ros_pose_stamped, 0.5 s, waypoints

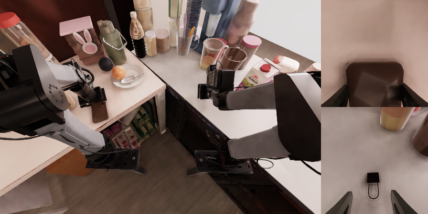R 339 -191 40, 75 6 -66, 7 -100 0, 61. L 271 360 14, 23 9 -97, 37 -93 0, 75. Camera -79 2 558, 51 5 -86, 3 -100 -4
right_pose: {position: {x: 0.3392, y: -0.1914, z: 0.0403}, orientation: {x: -0.910, y: -0.033, z: -0.414, w: 0.016}}
right_gripper: {position: 0.0606}
left_pose: {position: {x: 0.2708, y: 0.3596, z: 0.0141}, orientation: {x: -0.974, y: -0.187, z: -0.123, w: 0.024}}
left_gripper: {position: 0.0748}

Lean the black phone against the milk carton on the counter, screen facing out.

right_pose: {position: {x: 0.2684, y: -0.1458, z: 0.1156}, orientation: {x: -0.860, y: -0.182, z: -0.452, w: 0.148}}
right_gripper: {position: 0.0704}
left_pose: {position: {x: 0.2599, y: 0.3119, z: 0.0938}, orientation: {x: -0.953, y: -0.280, z: -0.062, w: -0.096}}
left_gripper: {position: 0.0604}
